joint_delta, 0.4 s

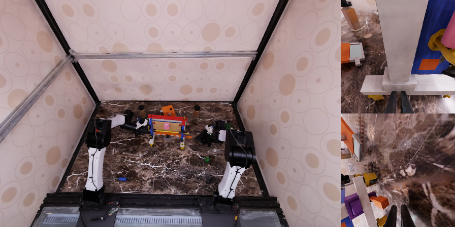R joints -7 111 55 -12 -45 29, 386 -230 20, 35 67 -65, -29 -58 -76, 5. L joints -8 138 95 -44 70 87, 420 91 46, -10 -94 -34, -99 11 -1, 8. Camera -121 -72 885, 64 2 -77, 2 -100 -1

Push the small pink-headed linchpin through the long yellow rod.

R520505505520507523499 L500500500500500500499
